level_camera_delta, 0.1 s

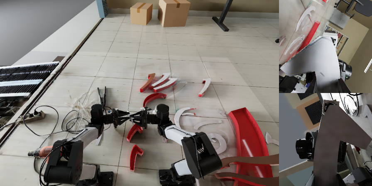R -40 647 387, -99 7 9, 2 91 -41, 28. L -67 661 412, 95 12 28, -4 -86 51, 29. Camera 854, 1 74 67, 100 -1 0

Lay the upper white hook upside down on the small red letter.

R500500500500500500495 L500500500500500500499
